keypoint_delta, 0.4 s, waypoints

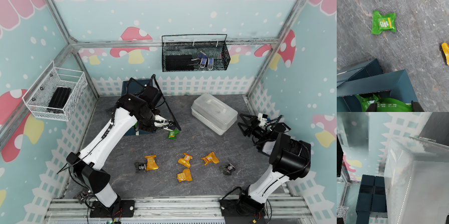R 414 740 534, -58 9 81, 21 98 4, 90. L -63 622 420, 19 93 31, -28 35 -89, 30. Camera 883, 0 78 63, 100 0 0

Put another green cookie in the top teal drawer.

R500500500499496500501505500 L394493603493483553460502500
